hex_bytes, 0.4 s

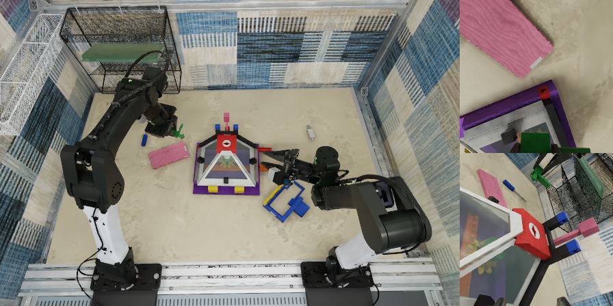R 100 747 420, -89 13 44, 16 -80 57, 33. L -205 740 522, 17 97 17, 34 -22 91, 17. Camera 898, -2 86 51, 100 2 0

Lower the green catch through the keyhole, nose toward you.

800800800800800800A3F6ED9117C071298FB1FFFF
